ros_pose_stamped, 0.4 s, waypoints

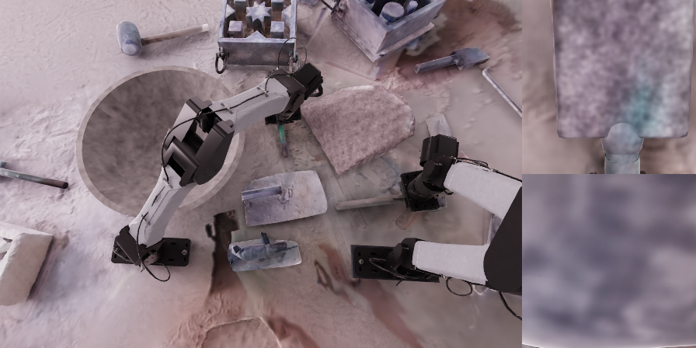R 178 -382 9, -2 -19 -98, -98 -16 6, 25. L 414 -5 15, 29 10 -95, 20 -98 -4, 20. Camera 19 12 762, 27 3 -96, 5 -100 -2
right_pose: {position: {x: 0.1776, y: -0.3818, z: 0.0086}, orientation: {x: 0.761, y: -0.641, z: 0.053, w: 0.081}}
right_gripper: {position: 0.0246}
left_pose: {position: {x: 0.4140, y: -0.0052, z: 0.0154}, orientation: {x: -0.983, y: -0.096, z: -0.151, w: 0.034}}
left_gripper: {position: 0.0195}

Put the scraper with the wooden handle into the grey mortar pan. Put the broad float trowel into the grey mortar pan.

right_pose: {position: {x: 0.1735, y: -0.3815, z: 0.0056}, orientation: {x: 0.765, y: -0.637, z: 0.042, w: 0.086}}
right_gripper: {position: 0.0433}
left_pose: {position: {x: 0.4123, y: -0.0058, z: 0.0112}, orientation: {x: -0.985, y: -0.094, z: -0.144, w: 0.030}}
left_gripper: {position: 0.0371}
